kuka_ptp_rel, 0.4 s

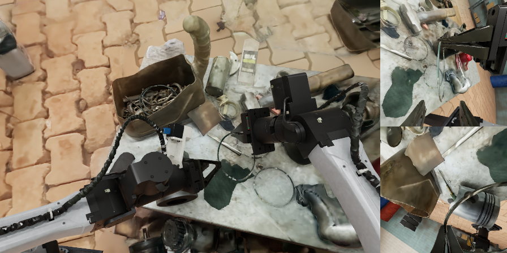R joints 19 92 86 -56 -26 94, 339 -118 212, 25 55 -80, -87 -23 -43, 5. L joints -56 83 54 6 0 -58, 249 -62 216, 51 -77 -39, -26 -57 78, 43. Camera 61 -34 776, 45 5 -89, 10 -99 0

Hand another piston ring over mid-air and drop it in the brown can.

R: PTP_REL {A1 -0.06, A2 -0.10, A3 -0.24, A4 -0.01, A5 -0.19, A6 0.44}
R: GRIP(0.0)
L: PTP_REL {A1 0.17, A2 3.75, A3 1.64, A4 3.27, A5 0.64, A6 0.18}
L: GRIP(43.3)
